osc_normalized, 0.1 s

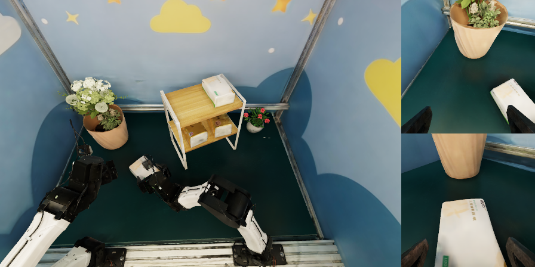R 322 146 78, 73 59 -35, 63 -77 0, 91. L 267 302 226, 77 27 -57, 33 -94 0, 91. Camera -96 -52 893, 62 -4 -79, -3 -100 3

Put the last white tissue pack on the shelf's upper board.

[0.001, -0.002, -0.054, 0.000, 0.000, 0.000, -1.00, 0.000, 0.000, 0.000, 0.000, 0.000, 0.000, -1.00]
